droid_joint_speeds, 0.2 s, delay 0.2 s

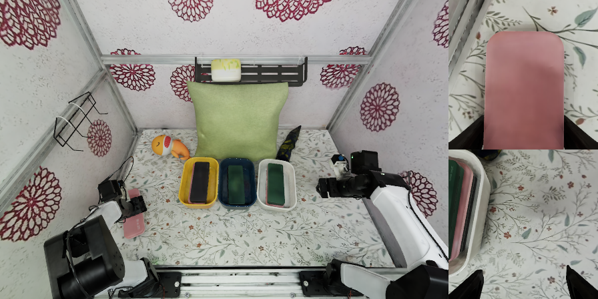R joints -12 71 58 -54 -6 -11, 281 -346 152, 41 1 -91, 1 -100 -1, 85. L joints 30 82 36 -18 1 5, 261 447 19, 37 18 -91, 40 -92 -1, 76. Camera -57 58 793, 64 0 -77, -1 -100 0

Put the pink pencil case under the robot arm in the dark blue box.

[0.00, 0.00, 0.00, 0.00, 0.00, 0.00, 0.00, -0.01, -0.17, 0.68, -0.81, -0.01, 0.00, 0.24]
